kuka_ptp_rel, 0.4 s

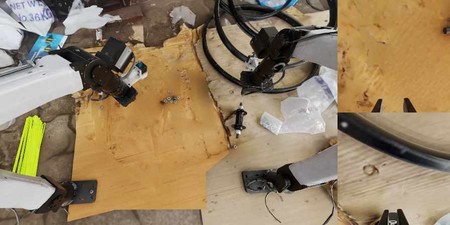R joints 7 108 79 -63 0 17, 331 -319 52, -4 -1 -100, -17 -99 2, 11. L joints -34 105 79 -50 1 11, 323 138 72, 19 -14 -97, -71 -70 -3, 24. Camera 76 7 547, 35 -2 -94, -5 -100 1

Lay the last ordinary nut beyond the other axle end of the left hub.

R: PTP_REL {A1 -0.11, A2 0.73, A3 -2.32, A4 3.23, A5 0.13, A6 0.25}
R: GRIP(0.0)
L: PTP_REL {A1 -4.54, A2 9.27, A3 12.99, A4 -5.49, A5 -0.02, A6 6.09}
L: GRIP(23.5)
